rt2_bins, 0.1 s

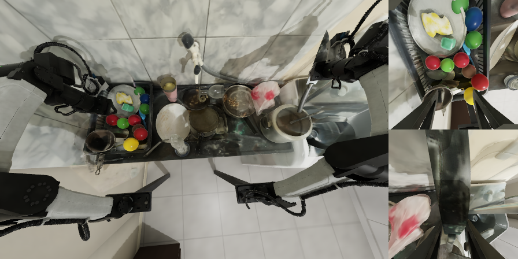R 512 -569 291, 56 -42 -72, -20 -91 38, 42. L 410 370 210, 15 -2 -99, -17 -99 0, 63. Camera 172 10 666, 27 -5 -96, -6 -100 3

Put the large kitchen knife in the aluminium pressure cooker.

0 128 123 114 137 118 116 255 128 128 128 128 128 128 83
